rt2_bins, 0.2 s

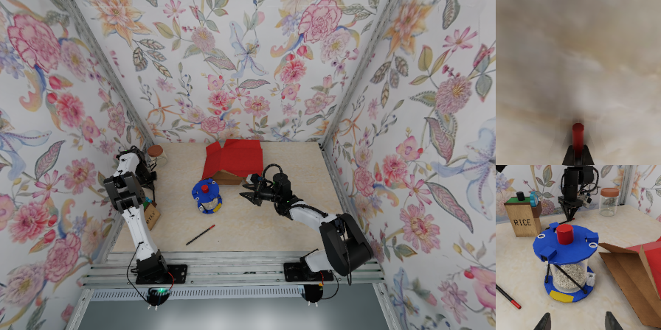R 296 -38 181, 31 93 -23, 95 -32 -1, 41. L 416 473 14, -12 -5 -99, 35 -94 0, 6. Camera -121 -50 881, 63 -1 -78, -2 -100 0

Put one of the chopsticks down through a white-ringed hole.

0 128 128 128 128 128 128 146 130 127 142 128 125 128 255
